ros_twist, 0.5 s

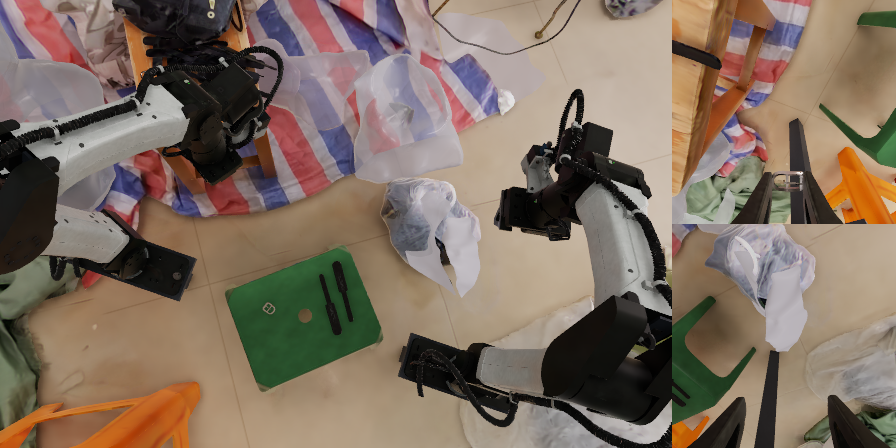R 278 -309 462, -1 0 -100, 18 -98 0, 58. L 202 224 429, -1 1 -100, -53 -85 0, 22. Camera -4 4 1239, 22 -2 -98, 32 -94 9

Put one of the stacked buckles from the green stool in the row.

right_twist: {linear: {x: 0.000, y: 0.000, z: 0.000}, angular: {x: 0.00, y: 0.00, z: 0.00}}
right_gripper: {position: 0.058}
left_twist: {linear: {x: 0.046, y: 0.123, z: 0.004}, angular: {x: 0.00, y: 0.00, z: 0.74}}
left_gripper: {position: 0.000}
